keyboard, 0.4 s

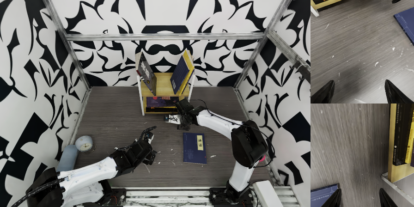R 155 811 499, -11 91 41, 8 -40 91, 56. L -38 798 327, 32 73 61, 88 1 -48, 77. Camera 891, 0 78 62, 100 0 0

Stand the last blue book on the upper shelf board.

R> d22 f5 s11 k10 q1 j3 z8 L> d46 f13 s12 i3 e2 l1 z4
